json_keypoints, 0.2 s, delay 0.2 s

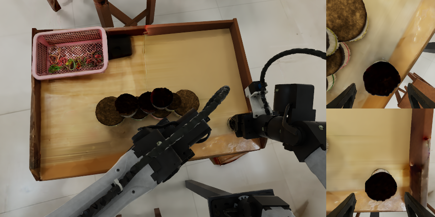R 253 -290 80, 33 2 -95, 4 -100 0, 72. L 213 -68 79, 18 -28 -94, -84 -54 0, 78. Camera 159 21 636, 26 -12 -96, -10 -99 10
{"right": {"points": [213.9, -291.8, 193.5, 250.9, -243.8, 80.2, 254.8, -335.7, 79.9]}, "left": {"points": [191.5, -34.4, 192.5, 172.0, -93.9, 79.1, 254.4, -41.6, 79.4]}}

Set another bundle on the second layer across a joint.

{"right": {"points": [213.9, -291.8, 193.5, 250.9, -243.5, 80.2, 254.8, -336.0, 79.9]}, "left": {"points": [192.0, -33.0, 145.6, 171.5, -92.3, 32.1, 254.6, -39.6, 32.3]}}
